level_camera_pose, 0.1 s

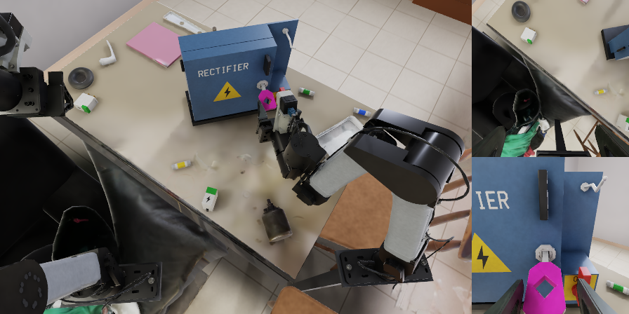R 99 555 446, -23 -7 97, 97 0 23, 56. L -325 389 305, -5 89 46, 100 1 8, 92. Camera 693, 2 88 47, 100 -2 0
R525639362477493597597500523056 L419597326495589546600501508092

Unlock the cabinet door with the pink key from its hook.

R523640363476493597597500524056 L419597326495588546600501508092
